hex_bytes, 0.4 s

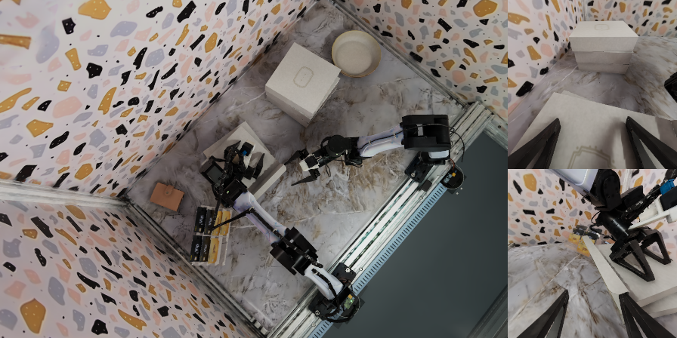R 122 1056 154, -88 13 -46, -47 -5 88, 69. L -12 1063 238, 43 43 79, 88 1 -48, 90. Camera 1164, 0 99 16, 100 0 0

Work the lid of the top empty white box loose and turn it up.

80E85C8387A27FF80441D8037FD8068008008000BE
